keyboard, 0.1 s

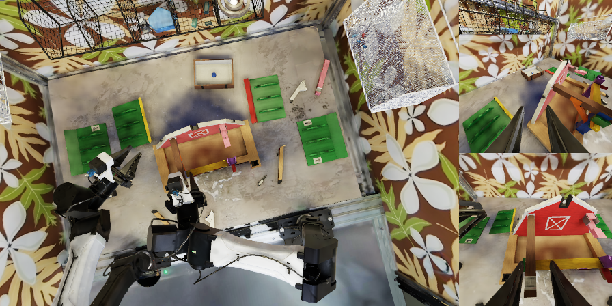R -133 666 -20, -21 53 82, 97 0 24, 38. L -282 659 54, 58 17 80, 81 -7 -58, 34. Camera 867, 0 100 8, 100 0 0

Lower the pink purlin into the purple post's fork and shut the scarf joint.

R> d13 r6 w10 e2
